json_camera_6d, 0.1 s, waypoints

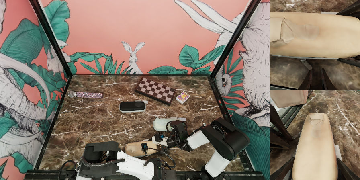R 96 324 859, -89 36 27, -11 -76 64, 77. L 58 386 813, -7 12 99, 99 -14 9, 19. Camera 895, 0 -63 -78
{"right": {"position": [0.096, 0.324, 0.859], "rotation": [-0.435, -0.539, -0.721, -0.113, -0.762, 0.637], "gripper": 0.077}, "left": {"position": [0.058, 0.386, 0.813], "rotation": [-0.148, -0.983, 0.108, 0.987, -0.139, 0.086], "gripper": 0.019}}

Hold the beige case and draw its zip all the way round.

{"right": {"position": [0.097, 0.328, 0.856], "rotation": [-0.426, -0.534, -0.730, -0.129, -0.763, 0.633], "gripper": 0.064}, "left": {"position": [0.053, 0.385, 0.813], "rotation": [-0.134, -0.986, 0.099, 0.987, -0.125, 0.098], "gripper": 0.019}}
